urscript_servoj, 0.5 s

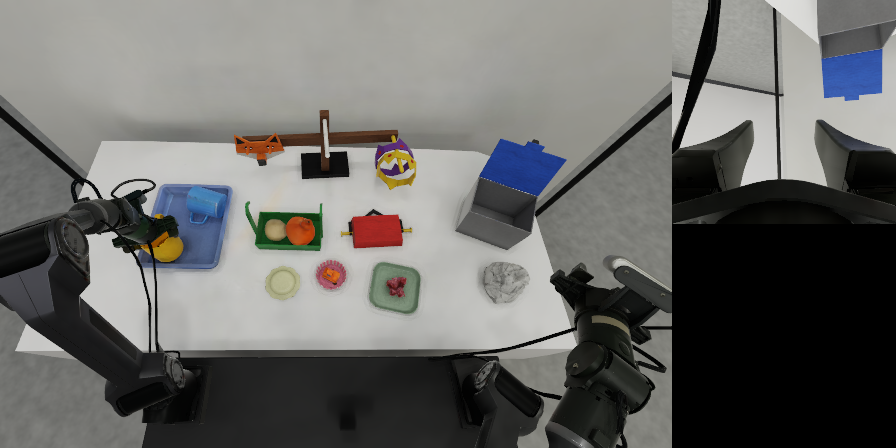R joints -48 31 -29 4 32 -5, 169 -443 330, 68 -55 -48, 64 76 3, 57. L joints 22 113 -59 1 25 -3, 343 459 76, 21 10 -97, -45 90 0, 77. Camera -4 5 859, 46 -1 -89, 2 -100 2
servoj([-0.8372, 0.5422, -0.5077, 0.0677, 0.5550, -0.0851]) # right
rq_move(108) # right
servoj([0.3886, 1.9694, -1.0245, 0.0110, 0.4297, -0.0463]) # left
rq_move(58) # left

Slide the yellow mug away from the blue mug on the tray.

rq_move(104) # right
servoj([0.3857, 1.9562, -0.9964, 0.0545, 0.3977, -0.1230]) # left
rq_move(10) # left
